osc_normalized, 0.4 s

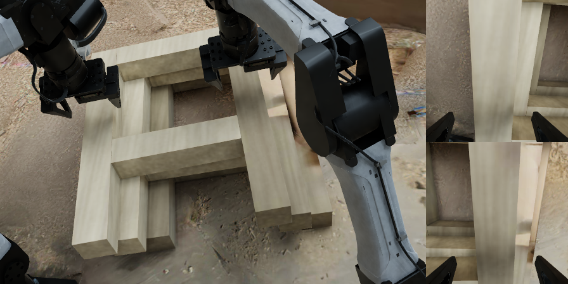R 356 -75 184, 20 5 -98, 24 -97 0, 90. L 293 199 183, 20 6 -98, 25 -97 -1, 90. Camera -252 -202 754, 61 22 -76, 14 -98 -17

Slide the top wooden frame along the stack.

[-0.016, -0.001, -0.214, -0.006, 0.009, 0.002, -0.90, 0.001, -0.004, -0.211, 0.004, 0.007, 0.001, -0.89]
